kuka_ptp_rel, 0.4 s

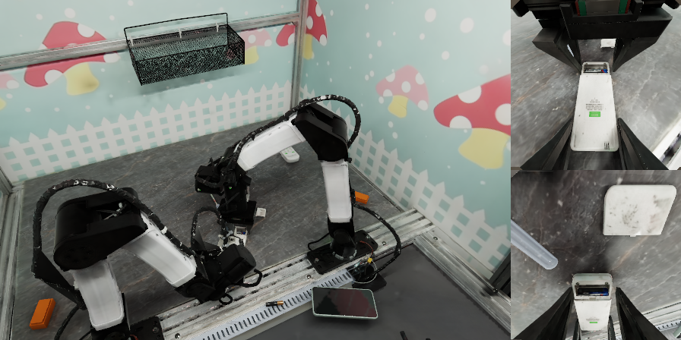R joints 52 103 65 -53 0 87, 184 -67 26, -2 -3 -100, -57 -82 3, 56. L joints -93 95 28 15 -43 -42, 105 -9 16, 68 -46 -58, -57 -82 -1, 54. Camera -416 156 759, 71 -33 -63, -43 -90 -1

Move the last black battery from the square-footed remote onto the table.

R: PTP_REL {A1 -0.07, A2 -1.30, A3 3.30, A4 -4.31, A5 -0.29, A6 -0.09}
R: GRIP(56.5)
L: GRIP(13.4)
